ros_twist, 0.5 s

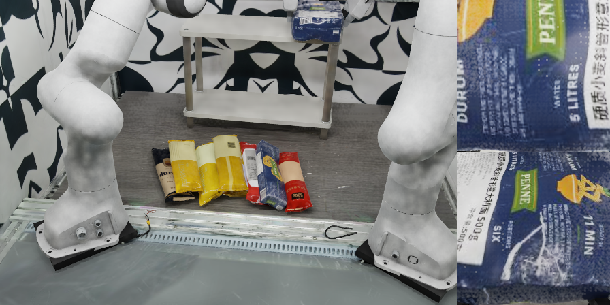R 573 -248 394, 5 48 -88, 100 -4 3, 78. L 579 -85 399, 2 -2 -100, -100 4 -2, 78. Camera -879 -59 826, 84 9 -54, 11 -99 0

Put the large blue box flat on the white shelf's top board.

right_twist: {linear: {x: -0.002, y: -0.035, z: 0.003}, angular: {x: 0.00, y: 0.00, z: 0.00}}
right_gripper: {position: 0.078}
left_twist: {linear: {x: 0.002, y: 0.037, z: 0.003}, angular: {x: 0.00, y: 0.00, z: 0.00}}
left_gripper: {position: 0.078}
